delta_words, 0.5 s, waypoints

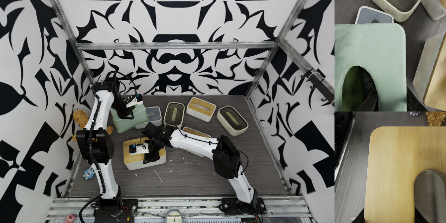R -113 786 328, -53 83 -16, -23 4 97, 48. L -196 686 528, 33 93 15, 46 -2 -89, 36. Camera 886, 1 78 63, 100 -1 0

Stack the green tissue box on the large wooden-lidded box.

R left 47 down 8 away 26 tipaway 3 ccw 9 tipleft 5 close 17 L up 2 away 2 tipright 1 close 16
